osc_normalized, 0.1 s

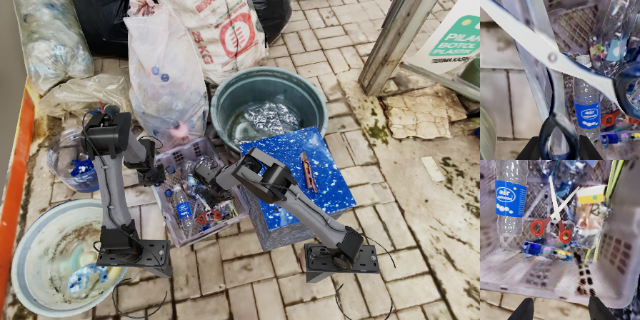R 255 98 -180, 13 18 -98, 55 -83 -8, 48. L 327 347 -179, 15 5 -99, 26 -97 -1, 34. Camera -167 -28 908, 48 3 -88, 3 -100 -2

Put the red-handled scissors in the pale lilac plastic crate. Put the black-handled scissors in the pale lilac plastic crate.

[-0.006, -0.022, 0.085, -0.005, 0.004, -0.011, -0.05, 0.000, 0.000, 0.000, 0.000, 0.000, 0.000, 1.00]
